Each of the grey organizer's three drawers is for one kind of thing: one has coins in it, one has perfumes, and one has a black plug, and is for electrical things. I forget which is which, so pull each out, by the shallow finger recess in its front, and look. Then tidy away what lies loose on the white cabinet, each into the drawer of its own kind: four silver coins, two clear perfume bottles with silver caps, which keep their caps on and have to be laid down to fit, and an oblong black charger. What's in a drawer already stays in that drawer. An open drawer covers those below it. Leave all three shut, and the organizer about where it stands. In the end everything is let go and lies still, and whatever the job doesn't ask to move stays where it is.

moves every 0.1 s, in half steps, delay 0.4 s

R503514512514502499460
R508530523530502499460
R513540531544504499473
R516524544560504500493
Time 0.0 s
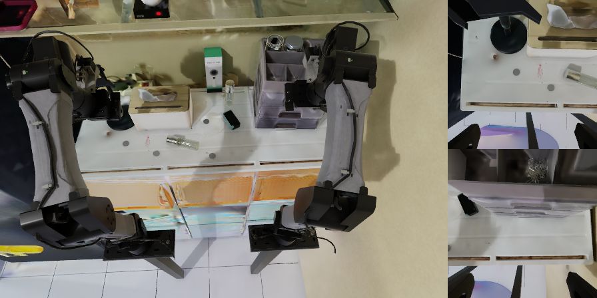C558 R557634367497588548600501503092 L425635359497590544600499508092

R516502558570504499500
R518494564573502497500
R515488568573502497500
R515486568575502498500
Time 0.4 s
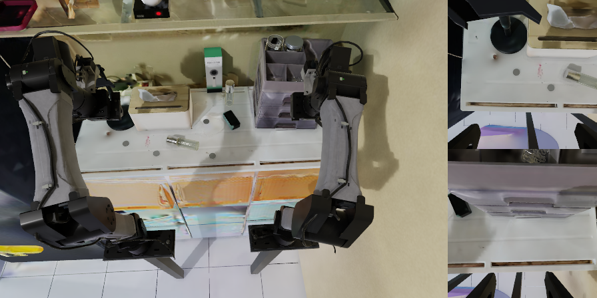C558 R559646367499583555600501501046 L425635359497590544600499508092

R511490566568502499500
R508490561562500498500
R506484555557500498500
R505476547550500499500
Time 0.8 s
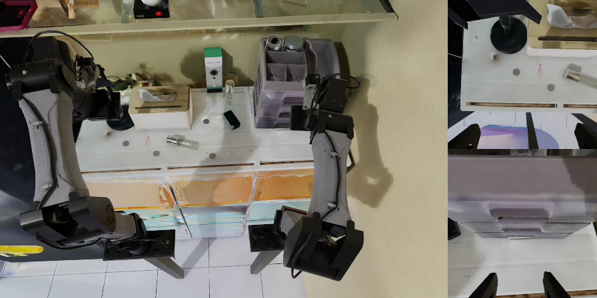C558 R561655373501567575600500499046 L425635359497590544600499508092

R504468539542500498500
R503468532536500500500
R501474526530498499500
R498486520522498500500
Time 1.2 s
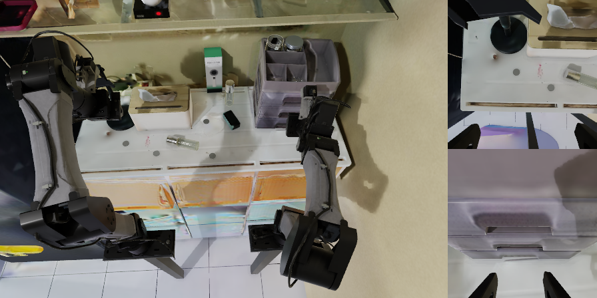C558 R562663379502552585600500498046 L425635359497590544600499508092

R498492518518498502500
R498492516518498502500
R496494516516498502500
R495492514516498502500
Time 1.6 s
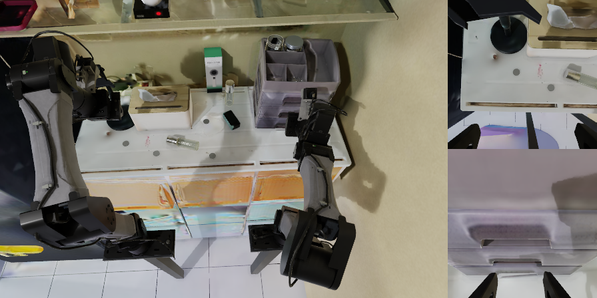C558 R563663382503543590600499498046 L425635359497590544600499508092

R495486512514498501500
R497484510512498501500
R497482508510498503500
R497486506508498503500
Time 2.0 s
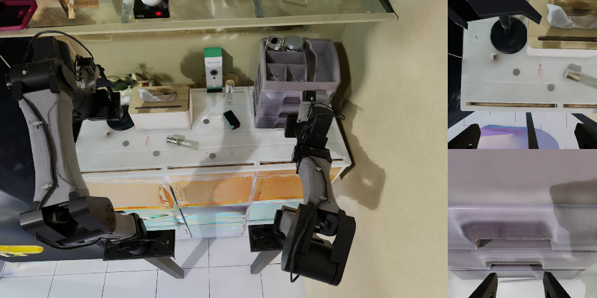C558 R563665383503540592600499497046 L425635359497590544600499508092

R495488506508498503500
R493488505508498503500
R493488505508498503500
R496488504508498503500
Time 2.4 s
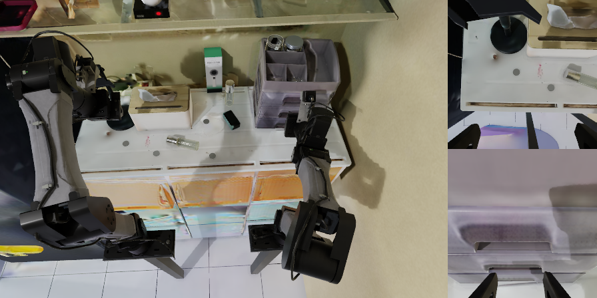C558 R563664384503538592600498497046 L425635359497590544600499508092

R496490504506498503500
R496490504506498503500
R494490503506498503500
R496490504506498503500
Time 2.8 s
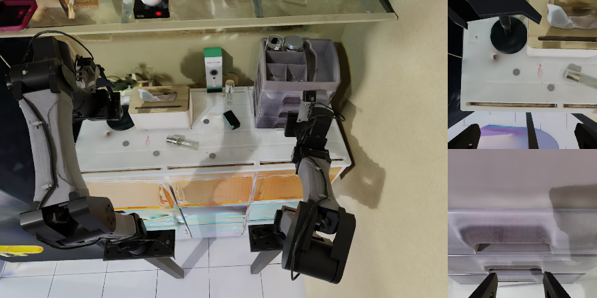C558 R563664384503537593600499497046 L425635359497590544600499508092

R496490504506498503500
R496490504506498503500
R496490504506498503500
R496490504506498503500
R496490504506498503500
R496492504506498503500
R496492504506498501500
R496492504
R496494502
R496494502
R496494502
R498494502
R498494502
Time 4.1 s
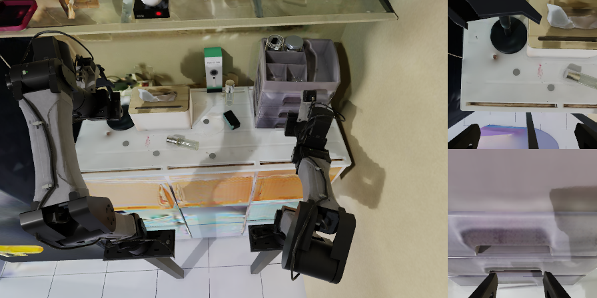C558 R563664384503536593600499497046 L425635359497590544600499508092

R491486507508498503500
R484480514510496503500
R486476519512496503500
R490476521514498501500
R496474520514498499500
R496474520514500499500
R496478518512500499500
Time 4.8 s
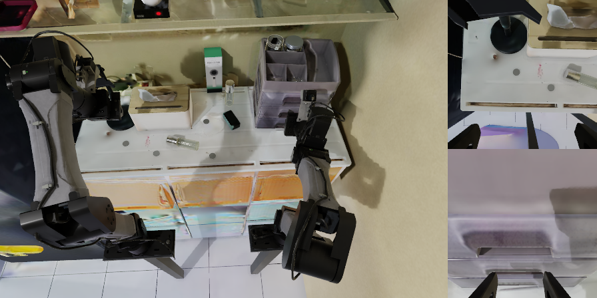C558 R562663385502535593600500498046 L425635359497590544600499508092

R496480516510500499500
R497482512508500499500
R497482510508500501500
R497482508508500501500
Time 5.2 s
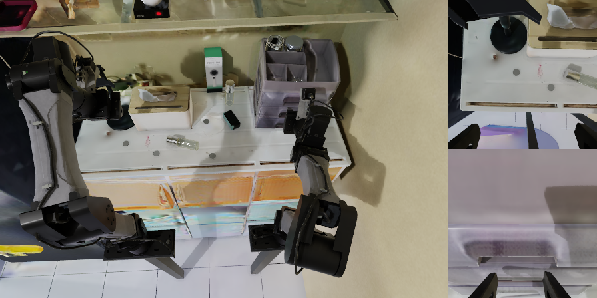C558 R562663387502533595600500498046 L425635359497590544600499508092

R497482508508500501500
R497482506508500499500
R499484506506500499500
R497486506
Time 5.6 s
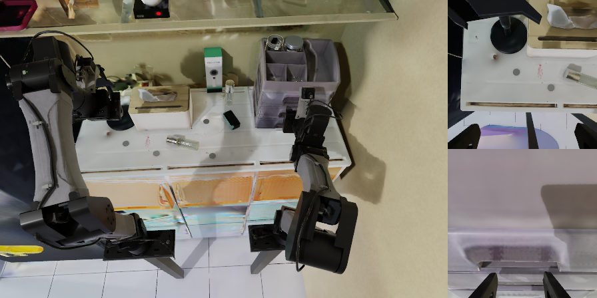C558 R562663388501532595600500498046 L425635359497590544600499508092

R497486506
R497486506
R497486506
R497486506
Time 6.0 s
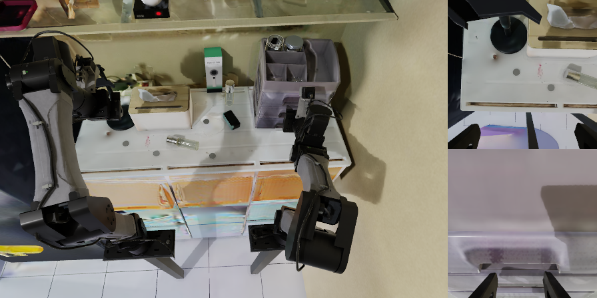C558 R562662388501531595600500499046 L425635359497590544600499508092

R497486506
R499486506
R500488504
R502490502
R500490502
R500492502
R500490502
R500492502
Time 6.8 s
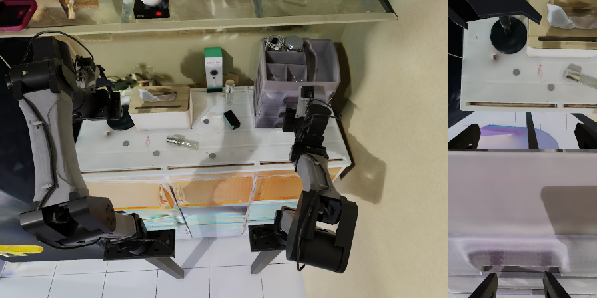C558 R561661388501530595600500499046 L425635359497590544600499508092

R500492502
R500492502
R500492502
R502492502
R502492502
R502492502
R502492502
R503492506504502500500
R507494513
R507494515506504501500
R505494515506504501500
R505488511506502499500
R507488507
R508490503
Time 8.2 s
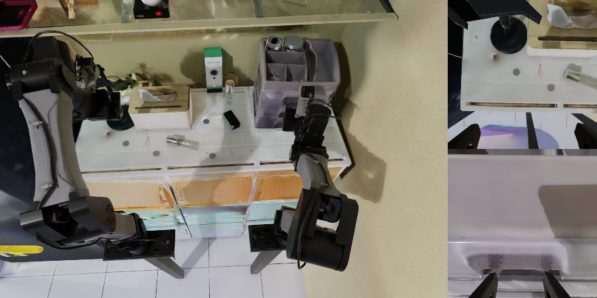C558 R561662389501530595600500499046 L425635359497590544600499508092

R508490503
R508490503
R508490503
R508490503
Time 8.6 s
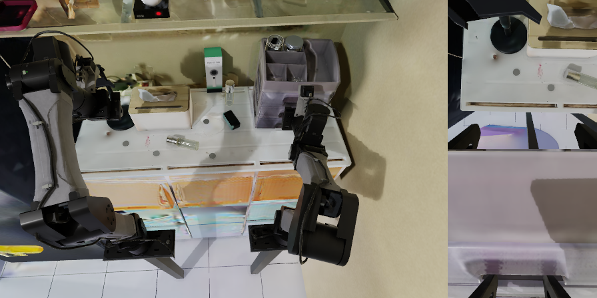C558 R561662390500529596600501499046 L425635359497590544600499508092

R508490503
R508490503
R506490503
R504490504
R504490504
R504490504
R506490505504502498540
R506490505504502498540
R504490502502502498528
R502490502502500498528
R502490502502500498528
R503490490502502498528
R500492480502500498528
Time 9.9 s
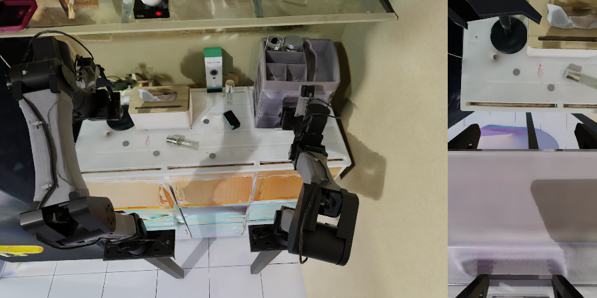C558 R561662390501529596600501498063 L425635359497590544600499508092

R500492460502500498528
R498494441500500500528
R498496423500500500528
R498498417498500500528
R499498413498498500528
R497500415498498500528
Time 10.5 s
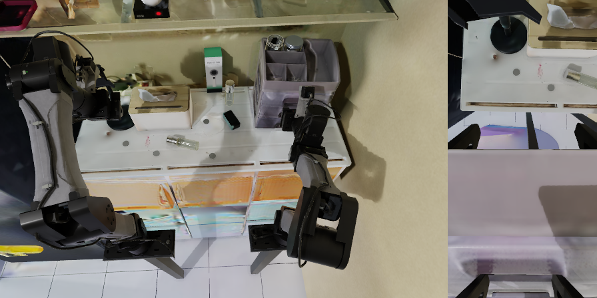C558 R561662387502529596600500498063 L425635359497590544600499508092

R496500439498498500528
R495500447498498500528
R497500451498498500528
R497502449500498500528
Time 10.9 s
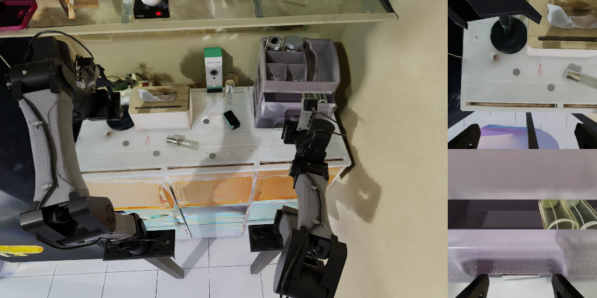C558 R561662374502530595600500497063 L425635359497590544600499508092

R496502459500498500527
R496502465500496500527
R495502471500496500527
R497502472500498500527
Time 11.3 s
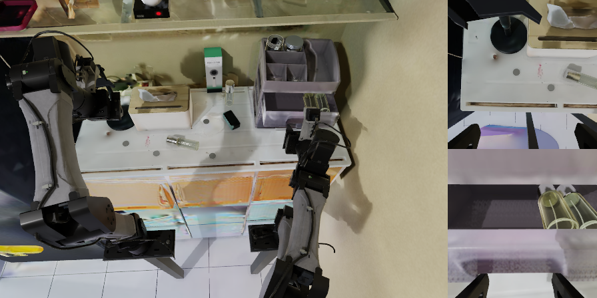C558 R561661366503531595600500497063 L425635359497590544600499508092

R495502473500498500527
R495502475500498500527
R495504475500498500527
R495504475500498500527
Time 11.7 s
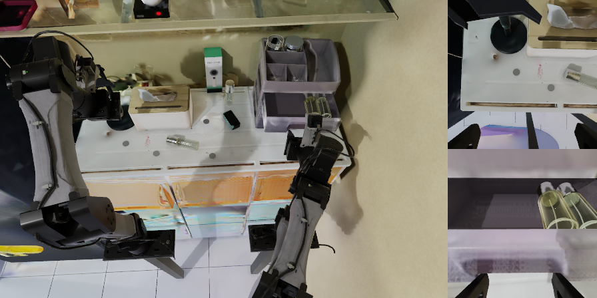C558 R562661362503531595600500497063 L425635359497590544600499508092

R496504481500498500527
R495504487500498500527
R495502491500498500527
R495500493500498500527
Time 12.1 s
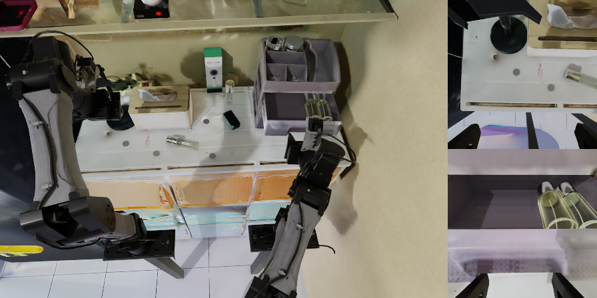C558 R562661359503531595600500497064 L425635359497590544600499508092

R495500493500498500527
R495500493500498500527
R495498493502498500527
R495500493500498500527
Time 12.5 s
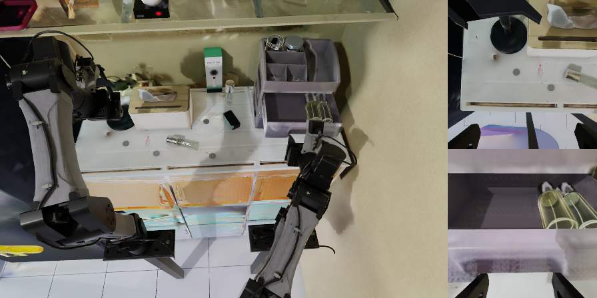C558 R562661358503531595600500497064 L425635359497590544600499508092

R495500493500498500527
R495500493500498500527
R495498493502498500527
R495498493502498500527
R495502493500498500527
R496502496500498500496
R496502496
R496502496
R496500498
R494502497
R494502497
R494500497
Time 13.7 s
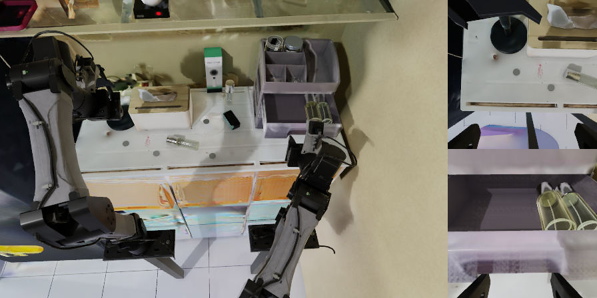C558 R562661358504531595600500496061 L425635359497590544600499508092

R494502497
R494502497
R494502497
R494502497
R494502497
R496502498
R496504500
R496506500
R496506500
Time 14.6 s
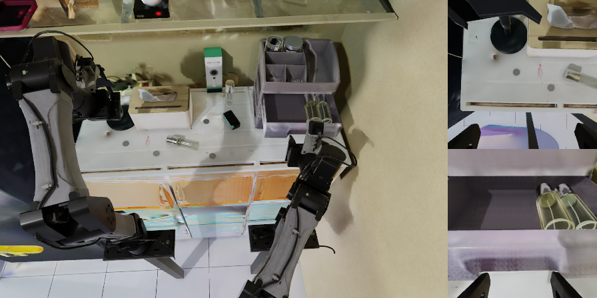C558 R562661357504530595600499496061 L425635359497590544600499508092

R496506500
R496506500
R496506500
R497496472494496501500
R498486443488498501500
R483442450484496502500
R455406473479490506500
R426402513483488512509
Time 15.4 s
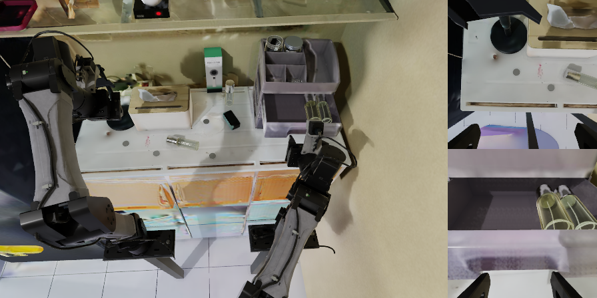C558 R562661357504530595600499497061 L425635359497590544600499508092

R430422535482500516509
R449462543482520516505
R479480546485538511500
R493484550489548505500
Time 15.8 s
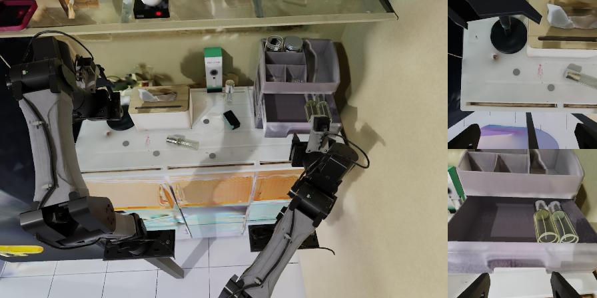C558 R556642353498530595600495504064 L425635359497590544600499508092

R514478540498546502500
R504468541506542501500
R492466541510540499500
R461464544510532499500
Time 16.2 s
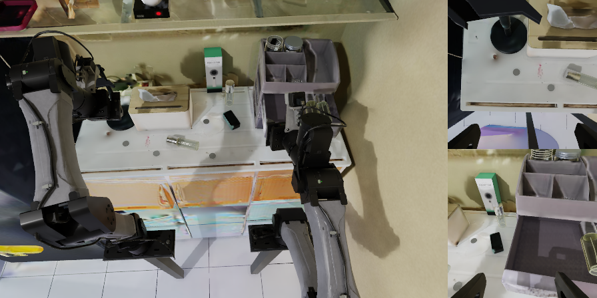C558 R539639359488540591599502512069 L425635359497590544600499508092

R476470540508530499500
R482476540510532501500
R476480542510530501500
R453478545512526501500
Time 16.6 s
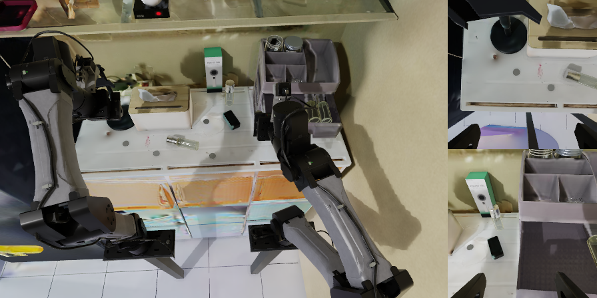C558 R532638365496542591600500504069 L425635359497590544600499508092

R468480539510524501500
R472494541510524503500
R473502544512524503500
R458512552512522503500
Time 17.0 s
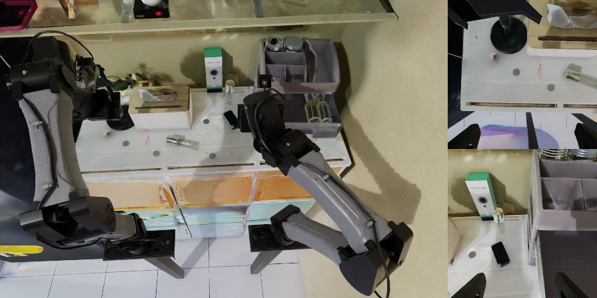C558 R524640372503543590600498498069 L425635359497590544600499508092

R468508541510518501500
R474512542512518503500
R475514546514518503500
R468530553514518503500
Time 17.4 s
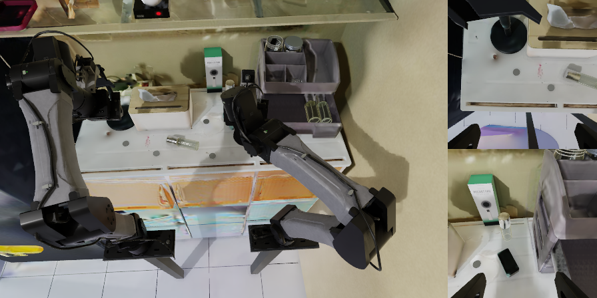C558 R517644378508543590600497493069 L425635359497590544600499508092

R476528540510516501500
R482536538512516501500
R488544539512516501500
R489566547510516499500
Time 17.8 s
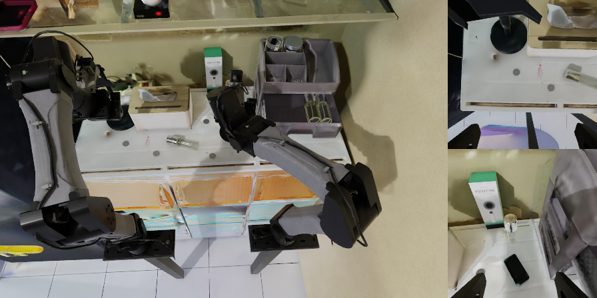C558 R511649385511541590599497490069 L425635359497590544600499508092

R497564534506514497500
R508558539506514497500
R515546546508514499500
R521548550506514497500
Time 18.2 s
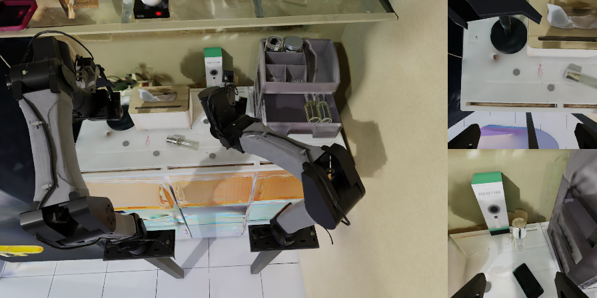C558 R506656391512538592599500488069 L425635359497590544600499508092

R520554544503510494500
R513544529501508494500
R511538525501504494500
R510536521498504496500
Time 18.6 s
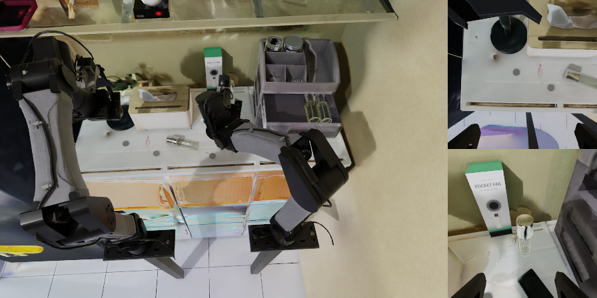C558 R506663398514536592599501484069 L425635359497590544600499508092

R512536521496504496500
R512538517497504494500
R510534517497502494500
R508532517497502494500
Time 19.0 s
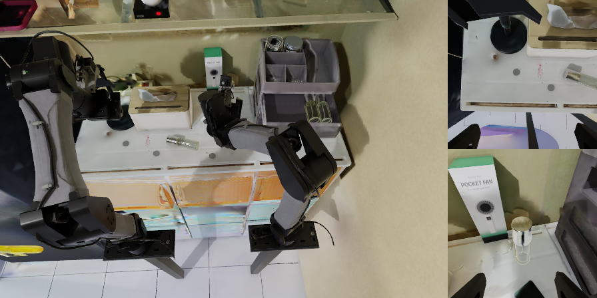C558 R507666403516534593598502483069 L425635359497590544600499508092

R510532517496504496500
R509532515494504495500
R507526511494504495500
R505520507496504496500
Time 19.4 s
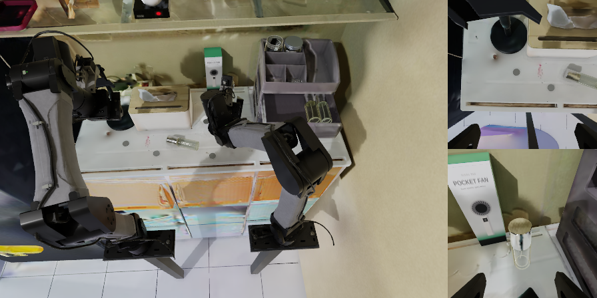C558 R507669405516533593598502483069 L425635359497590544600499508092

R503516506498504496500
R505516507498504496500
R506516505496504496500
R506518505496504496500
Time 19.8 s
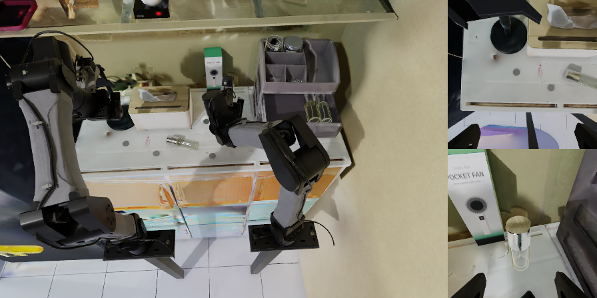C558 R508671406516534593598501483069 L425635359497590544600499508092

R506518505496504496500
R506518505496504496500
R506518505496504496500
R506518505496504496500
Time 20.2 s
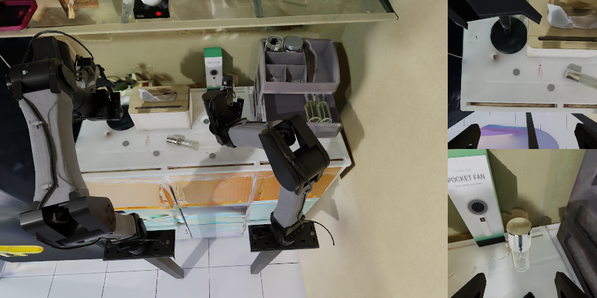C558 R508670407516534593598502483069 L425635359497590544600499508092

R506518505497504494500
R506516505496504496500
R506508503
R506500503
R506500503
R506500503
R506500503
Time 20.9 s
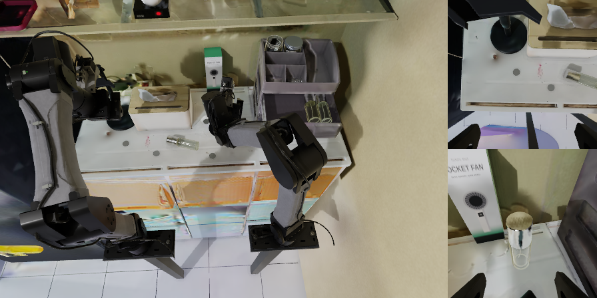C558 R508673407516535592599500483069 L425635359497590544600499508092

R506500503
R506500503
R506500503
R504500500
R504500500
R504500500
R504500500
R504500498
R507510515
R507520531
R507528545
R503528549
R497514534
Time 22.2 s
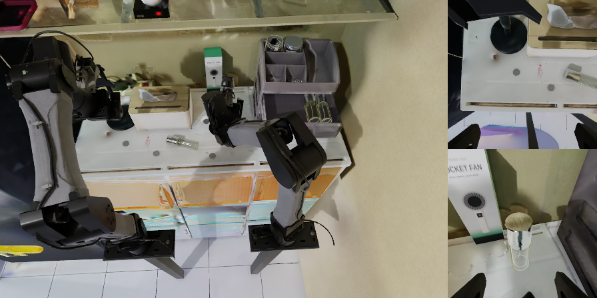C558 R508673408517535592598500482069 L425635359497590544600499508092

R491508531504494502500
R489504529504492502500
R489506531504492502500
R491508525502494502500
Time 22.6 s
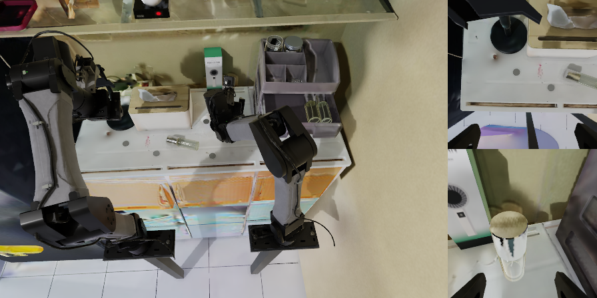C558 R511679414522536591598497478069 L425635359497590544600499508092

R490508521502494504500
R488506519502492504500
R490506519502492504500
R490508519502494502500
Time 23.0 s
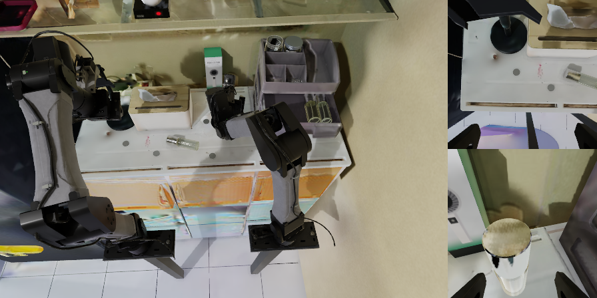C558 R511681418522536591598497478069 L425635359497590544600499508092

R490508519502494502500
R489504513502494502500
R489500509502492502500
R489496505502494502500
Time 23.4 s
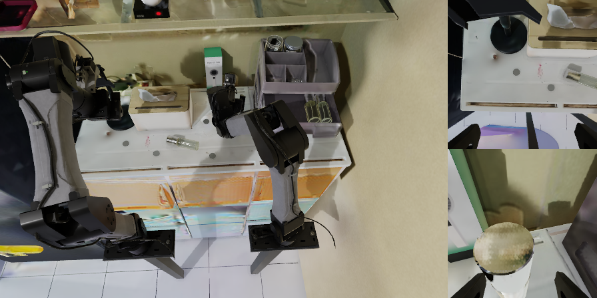C558 R512682421521536591598498478069 L425635359497590544600499508092

R489496505502494502494
R489498505502494502494
R490498503502494502488
R490498503502494502488
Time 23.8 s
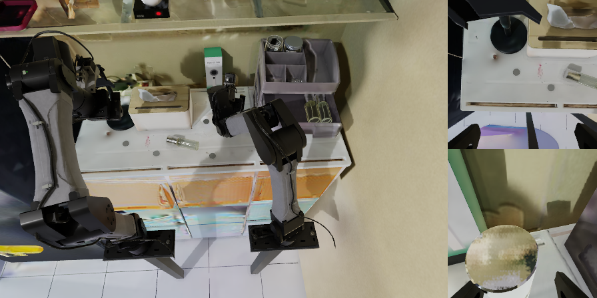C558 R512683422521535591598497478069 L425635359497590544600499508092

R490500503502494502488
R490500503502494502488
R490500503502494502488
R490502503500494502488
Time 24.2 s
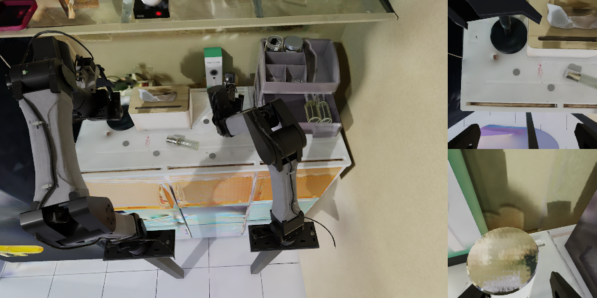C558 R512683422521535591598498478054 L425635359497590544600499508092

R490502501500494502488
R490502501500494502488
R492502501500494502488
R490502501500494502494
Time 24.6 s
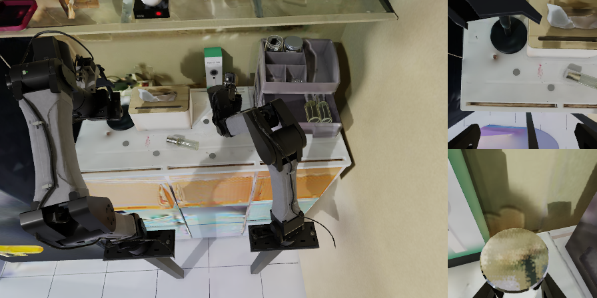C558 R512682422521535591598498479037 L425635359497590544600499508092

R490502501500494502494
R492502501500494502494
R492502501500494502504
R490502501
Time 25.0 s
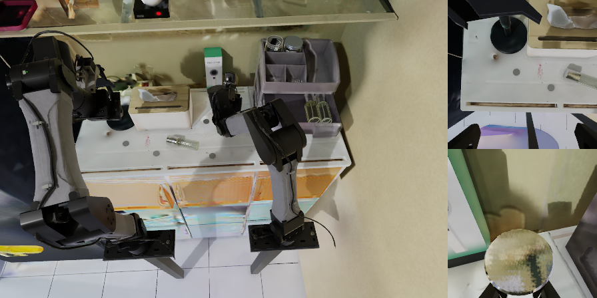C558 R512682422521535592598498479033 L425635359497590544600499508092

R490502501
R490502501
R492502501
R490502501
R492502501
R492502501
R492502501
R492502501
R492502501
